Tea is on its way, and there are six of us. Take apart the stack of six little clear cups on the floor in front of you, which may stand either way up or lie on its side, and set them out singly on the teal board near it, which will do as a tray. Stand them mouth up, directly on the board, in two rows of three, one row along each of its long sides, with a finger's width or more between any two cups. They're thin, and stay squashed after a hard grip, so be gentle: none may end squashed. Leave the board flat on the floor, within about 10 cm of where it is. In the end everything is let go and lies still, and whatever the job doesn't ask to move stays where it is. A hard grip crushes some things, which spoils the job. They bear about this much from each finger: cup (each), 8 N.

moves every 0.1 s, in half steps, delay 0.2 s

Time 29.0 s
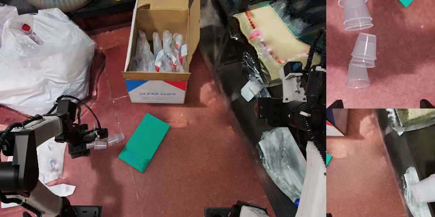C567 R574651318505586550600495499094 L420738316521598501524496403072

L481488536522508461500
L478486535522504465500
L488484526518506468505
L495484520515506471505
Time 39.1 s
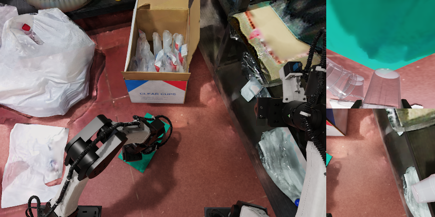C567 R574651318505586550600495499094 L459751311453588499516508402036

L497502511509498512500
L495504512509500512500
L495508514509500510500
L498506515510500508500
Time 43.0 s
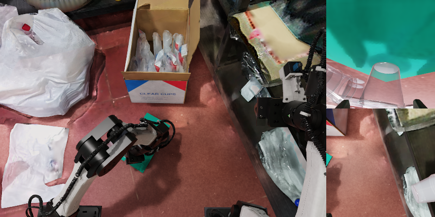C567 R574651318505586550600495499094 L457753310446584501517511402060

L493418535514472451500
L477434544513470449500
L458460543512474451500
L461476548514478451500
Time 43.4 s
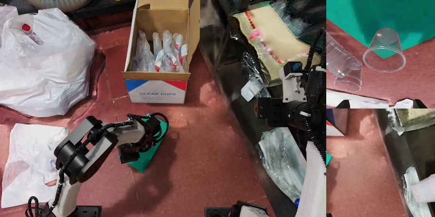C567 R574651318505586550600495499094 L452742311460591497532510406060

L488484549516488458500
L498482554520492459500
L503482557521494461500
L498480554521494463500
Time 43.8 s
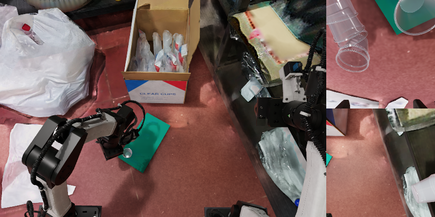C567 R574651318505586550600495499094 L443740312472596491545505411060

L497478557522492467500
L508480552522498473500
L511482549520498476500
L509480547521498478500
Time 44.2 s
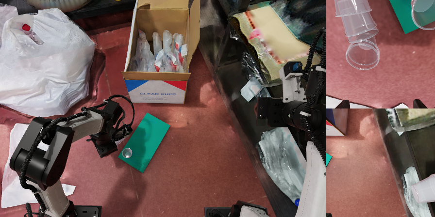C567 R574651318505586550600495499094 L439740314484598491551500414060

L503480549521496478500
L501478549521496478500
L503478551523496477500
L505478548523498479500
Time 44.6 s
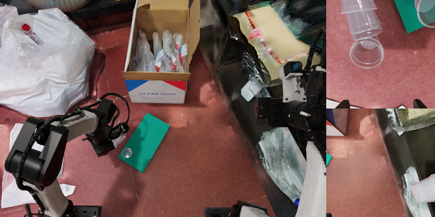C567 R574651318505586550600495499094 L437740314489599491553498415060

L509480547522500482500
L513480548522500484500
L515480546521502486500
L515480546522502488500
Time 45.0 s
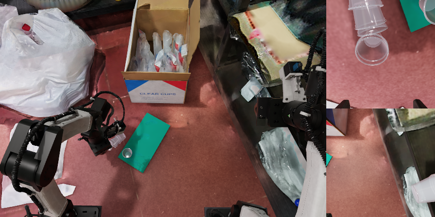C567 R574651318505586550600495499094 L436739315492599491554496416060

L515480546522500488500
L515480546522500488500
L513484540520500488500
L508490531514500492500
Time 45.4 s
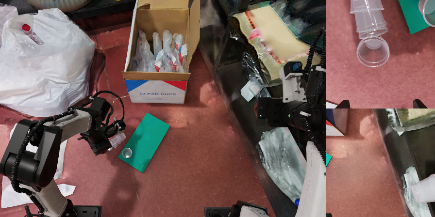C567 R574651318505586550600495499094 L436738317495600494554498416060

L505496519507500496500
L502500508
L501500504
hold
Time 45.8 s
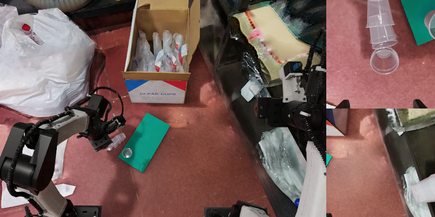C567 R574651318505586550600495499094 L437737320498600500554501416060

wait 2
L504514501
L506528500500496500500
L510554499
L508574492498494501500
L506572484494494502500
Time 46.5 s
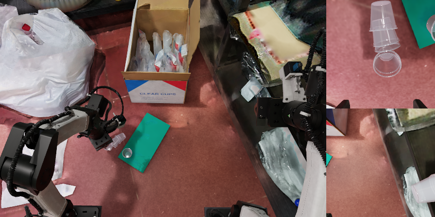C567 R574651318505586550600495499094 L438738322499600503554503416060

L504564482494494502495
L506554490498496501495
L505554486
L503552481494496502500
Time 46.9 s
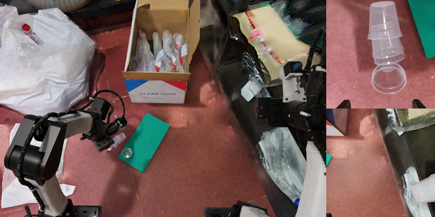C567 R574651318505586550600495499094 L438746323499600503556503417056

L503542481494498502500
L504536482494498502500
L503536481494498502500
L502538477492498502500
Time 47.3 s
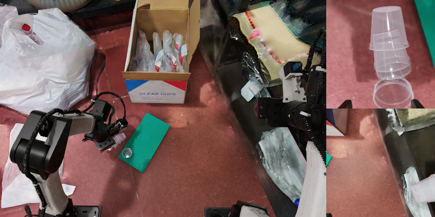C567 R574651318505586550600495499094 L438750323499600504556503417055

L501540475492498502500
L501538473492498502500
L501534473492498502495
L501528473492498502495
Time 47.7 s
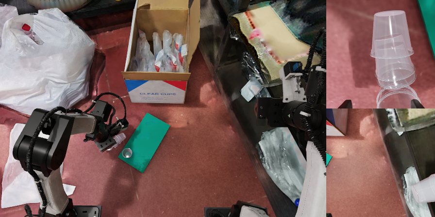C567 R574651318505586550600495499094 L438753323499600504556504417055

L501522475492498502495
L501522473490498503495
L501522473490498503495
L501522473490498503495
